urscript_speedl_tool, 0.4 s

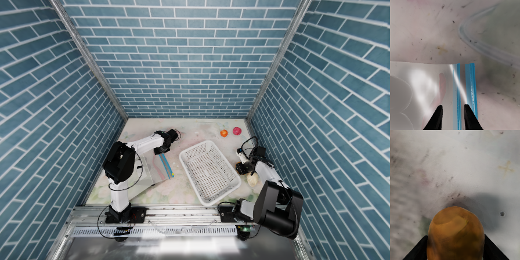R 311 758 312, -9 94 34, 95 -2 31, 60. L -255 747 427, -47 85 25, 81 30 50, 28. Camera 801, 0 77 64, 100 -1 0

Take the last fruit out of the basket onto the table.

speedl(in_tool([0.000, 0.001, -0.001, 0.00, 0.00, 0.00]), a=5) # right
rq_move(44) # right
speedl(in_tool([0.000, 0.000, 0.000, 0.00, 0.00, 0.00]), a=5) # left
rq_move(180) # left
